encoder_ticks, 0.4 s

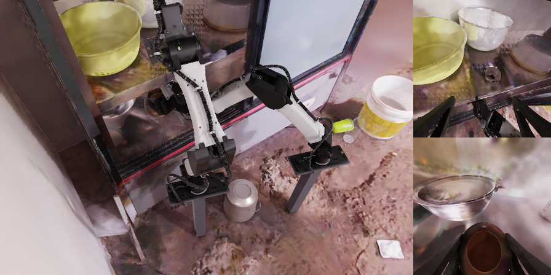R joints 61 136 91 30 22 6, 374 302 563, 76 60 -25, 62 -79 -1, 69. L joints 6 61 96 -66 7 -6, 268 237 870, 86 -3 -51, 6 -99 15, 94. Camera -484 321 1423, 57 -15 -81, -25 -97 0
2737,3598,3080,2390,2293,2117,69,2120,2747,3143,1298,2125,1980,94

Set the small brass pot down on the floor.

2778,3451,2876,2546,2344,2132,28,2120,2747,3143,1298,2125,1980,94
